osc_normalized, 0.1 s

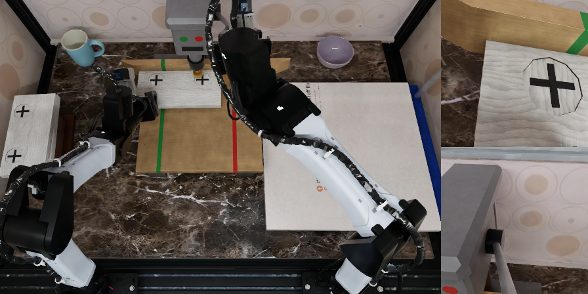R 460 -38 412, 96 9 -27, 10 -100 1, 32. L 491 208 118, 84 -13 -53, 1 -97 25, 60. Camera -6 -15 942, 39 1 -92, 0 -100 -1

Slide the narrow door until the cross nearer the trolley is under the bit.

[0.000, 0.000, 0.000, 0.000, 0.000, 0.000, 1.00, -0.036, -0.004, 0.092, 0.031, -0.030, -0.003, -0.29]
